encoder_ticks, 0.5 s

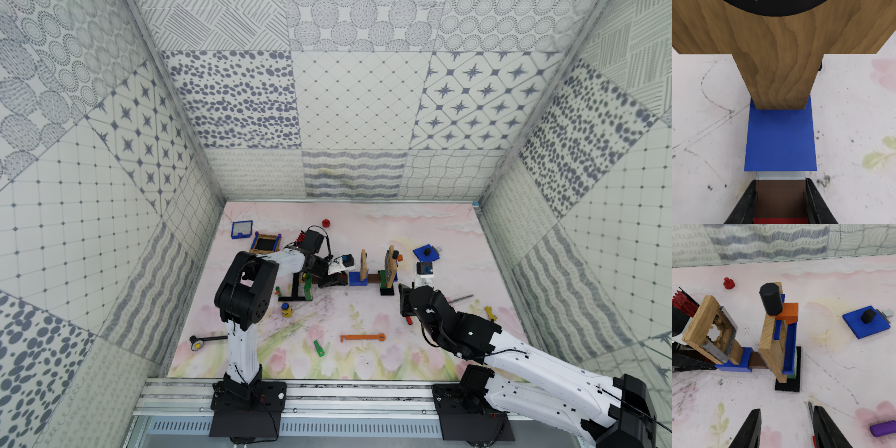R joints 51 54 36 -22 33 32, 249 -138 186, 82 17 -54, 12 -98 -12, 35. L joints -22 115 68 -19 41 58, 348 43 39, 1 -73 -68, -100 -2 1, 30. Camera -95 65 906, 62 1 -78, 1 -100 0
2624,2665,2462,1800,2425,2417,35,1798,3354,2818,1827,2511,2705,30

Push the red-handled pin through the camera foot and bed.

2625,2613,2333,1748,2356,2412,35,1798,3354,2818,1826,2511,2703,0
